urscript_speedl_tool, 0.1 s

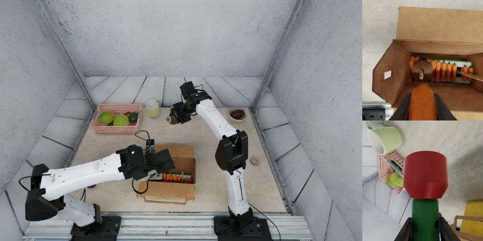R -40 651 591, -58 78 24, 44 55 -71, 35. L -116 660 313, 0 89 46, 100 0 0, 29. Camera 875, 0 75 66, 100 -1 0

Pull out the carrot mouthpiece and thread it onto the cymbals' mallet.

speedl(in_tool([0.000, 0.000, 0.000, 0.00, 0.00, 0.00]), a=5) # right
rq_move(174) # right
speedl(in_tool([0.006, -0.004, 0.008, 0.00, 0.00, 0.00]), a=5) # left
rq_move(188) # left
